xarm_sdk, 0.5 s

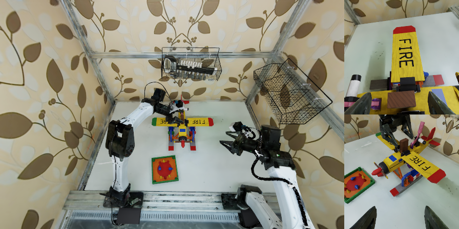R 230 -206 266, 58 69 -43, 77 -64 0, 59. L 410 -2 210, 1 -86 -51, -99 4 -10, 70. Camera -124 31 871, 64 3 -77, 2 -100 -2
right.set_servo_cartesian([230.5, -206.3, 266.3, -179.7, -64.8, 49.7])
right.set_gripper_position(530)
left.set_servo_cartesian([410.0, -1.5, 210.1, -168.8, -58.7, -102.1])
left.set_gripper_position(630)

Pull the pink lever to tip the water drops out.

right.set_servo_cartesian([230.5, -206.2, 266.2, -179.8, -64.9, 49.7])
right.set_gripper_position(536)
left.set_servo_cartesian([400.4, 54.8, 257.2, -179.1, -58.3, -87.1])
left.set_gripper_position(626)
